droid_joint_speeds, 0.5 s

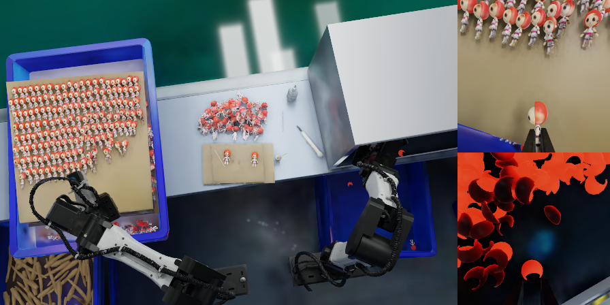R joints -32 93 39 -7 -2 -2, 296 -344 17, 43 -23 -87, -49 -87 -1, 16. L joints 55 86 68 -49 20 33, 245 413 158, 50 10 -86, 29 -95 6, 5. Camera 29 110 1413, 23 -3 -97, -15 -99 0

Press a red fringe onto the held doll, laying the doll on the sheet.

[0.00, 0.00, -0.01, 0.00, 0.01, 0.01, 0.84, 0.00, 0.00, 0.00, 0.00, 0.00, 0.00, 1.00]
